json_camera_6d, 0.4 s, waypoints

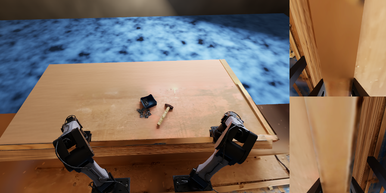R 463 291 882, -1 66 75, 4 75 -66, 40. L -376 317 869, 4 66 75, -3 -75 66, 39. Camera 888, -1 -62 -78
{"right": {"position": [0.463, 0.291, 0.882], "rotation": [0.999, -0.021, 0.038, 0.041, 0.754, -0.656], "gripper": 0.040}, "left": {"position": [-0.376, 0.317, 0.869], "rotation": [-0.999, 0.048, 0.012, -0.028, -0.750, 0.661], "gripper": 0.039}}

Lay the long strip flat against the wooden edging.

{"right": {"position": [0.462, 0.259, 0.860], "rotation": [0.999, -0.031, 0.026, 0.041, 0.776, -0.629], "gripper": 0.026}, "left": {"position": [-0.379, 0.288, 0.844], "rotation": [-0.999, 0.036, -0.016, -0.038, -0.771, 0.636], "gripper": 0.026}}
